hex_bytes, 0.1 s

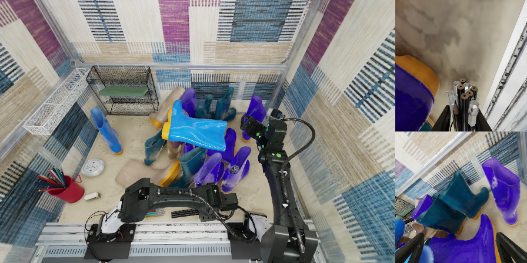R 245 548 512, -14 26 96, 82 57 -4, 93. L 34 818 214, -8 98 15, 13 16 -98, 27. Camera 868, 0 77 64, 100 -1 0

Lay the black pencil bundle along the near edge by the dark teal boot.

8008008008008008000007FC80782D800800800C46
